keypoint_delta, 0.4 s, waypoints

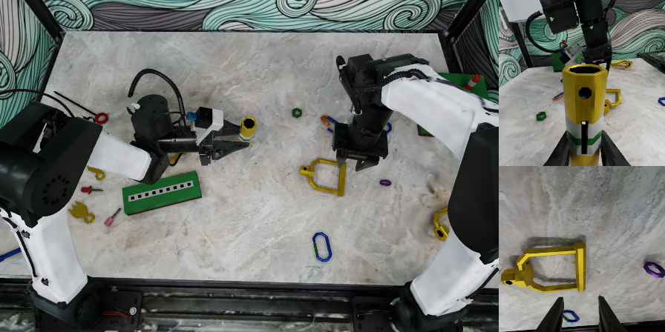R 206 631 297, -4 98 -17, 98 1 -19, 32. L -25 589 342, 100 7 6, 5 12 -99, 28. Camera 698, -2 91 42, 100 2 0

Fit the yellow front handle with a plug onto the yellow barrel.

R498527497506499497496499500 L500500500499497528502504473
